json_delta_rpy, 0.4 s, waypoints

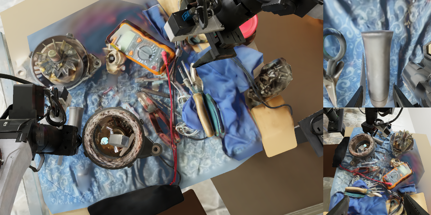R 278 -90 277, 4 69 -73, 100 -7 -1, 76. L 267 213 33, -8 -26 -96, -55 -79 26, 41. Camera 85 69 1036, 15 -8 -99, -47 -88 0

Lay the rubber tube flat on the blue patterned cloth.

{"right": {"position": {"x": -0.1, "y": 0.0, "z": 0.1}}, "left": {"position": {"x": -2.9, "y": -3.1, "z": -8.1}, "rotation": {"roll": 0.0, "pitch": -2.1, "yaw": 1.4}, "grip": 0.44}}
